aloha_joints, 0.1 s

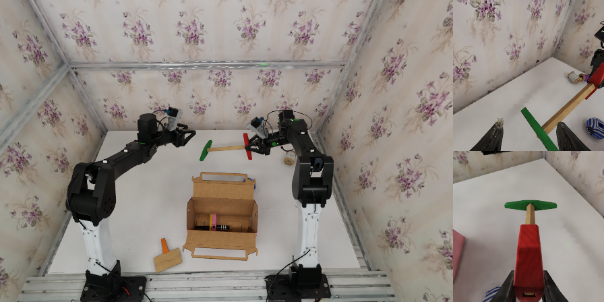R joints -1 131 116 -59 -60 -62, 489 -162 172, 15 86 -48, 96 -24 -14, 26. L joints -12 117 85 13 40 1, 538 84 218, 59 -77 -25, -75 -64 18, 56. Camera -141 -57 885, 65 -1 -76, -1 -100 1
[-0.206, 2.042, 1.484, 0.227, 0.691, 0.018, 0.61, -0.014, 2.287, 2.028, -1.033, -1.054, -1.079, 0.28]

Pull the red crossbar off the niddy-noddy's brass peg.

[-0.168, 2.117, 1.413, 0.504, 0.827, 0.358, 0.62, -0.009, 2.296, 2.048, -1.104, -1.120, -1.091, 0.00]
